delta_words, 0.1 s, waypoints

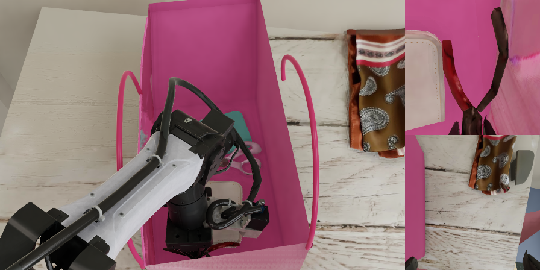R 296 499 220, -3 88 47, 100 -1 9, 92. L -11 741 146, 10 92 -38, 0 -38 -92, 18. Camera 802, 0 91 42, 100 0 0

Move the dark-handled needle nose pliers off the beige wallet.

R right 0 L left 3 down 26 near 10 tipnear 4 ccw 1 close 5
